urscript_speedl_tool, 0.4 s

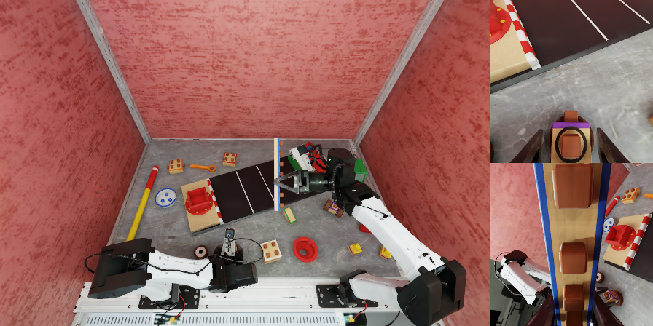R 110 568 384, -98 18 12, 22 81 54, 31. L -41 839 273, 8 63 77, 100 -2 -9, 51. Camera 886, 1 78 63, 100 -1 0

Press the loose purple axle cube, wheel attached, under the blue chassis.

speedl(in_tool([0.000, 0.000, 0.000, 0.00, 0.00, 0.00]), a=5) # right
rq_move(255) # right
speedl(in_tool([-0.001, -0.001, 0.002, 0.01, 0.01, -0.01]), a=5) # left
rq_move(115) # left
